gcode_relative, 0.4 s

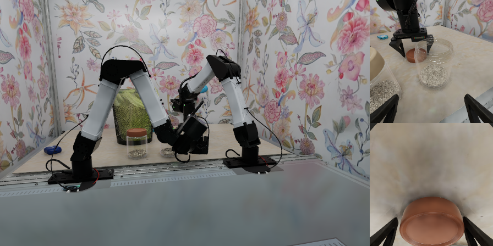R 308 -135 16, -1 0 -100, -34 -94 1, 95. L 94 -102 68, 87 -43 -23, -44 -90 -2, 94. Camera -796 123 331, 96 -20 -19, -21 -98 0

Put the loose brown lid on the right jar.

T1 G91 G1 X-1.4 Y0.1 Z13.3 A0.0 B0.0 C0.0 S68.2
T2 G91 G1 X0.0 Y0.0 Z0.0 A0.0 B0.0 C0.0 S94.6
